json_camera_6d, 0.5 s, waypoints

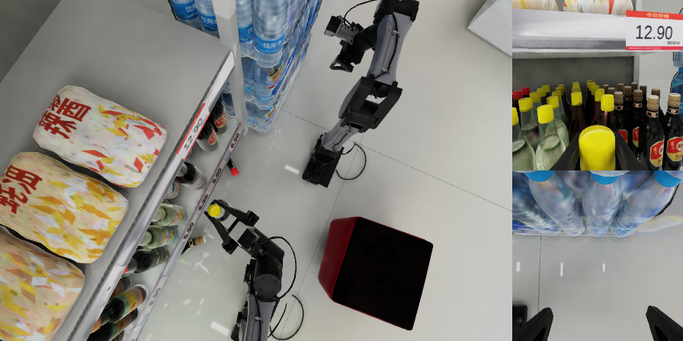R 274 -389 825, -40 -6 91, 41 -90 12, 92. L -96 88 559, -75 -65 -15, 62 -76 18, 30. Camera 957, 0 -19 -98
{"right": {"position": [0.274, -0.389, 0.825], "rotation": [-0.819, -0.422, -0.389, 0.408, -0.905, 0.123], "gripper": 0.092}, "left": {"position": [-0.096, 0.088, 0.559], "rotation": [0.233, -0.041, -0.972, 0.623, -0.760, 0.181], "gripper": 0.030}}

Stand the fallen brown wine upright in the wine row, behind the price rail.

{"right": {"position": [0.274, -0.388, 0.824], "rotation": [-0.818, -0.423, -0.389, 0.408, -0.904, 0.124], "gripper": 0.092}, "left": {"position": [-0.120, 0.089, 0.494], "rotation": [0.246, 0.087, -0.965, 0.614, -0.785, 0.086], "gripper": 0.000}}
